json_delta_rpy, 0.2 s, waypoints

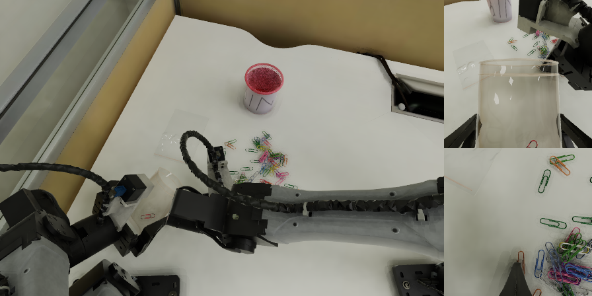R 189 131 15, 50 10 -86, 16 -99 -2, 0. L 159 259 84, 55 -64 -54, -77 -64 -2, 83. Camera 25 143 592, 44 -4 -90, -4 -100 2

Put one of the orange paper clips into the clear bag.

{"right": {"position": {"x": 1.1, "y": 4.0, "z": 19.8}, "rotation": {"roll": 2.5, "pitch": -0.6, "yaw": 0.0}, "grip": 0.28}, "left": {"rotation": {"roll": 0.0, "pitch": 0.1, "yaw": 0.0}, "grip": 0.85}}
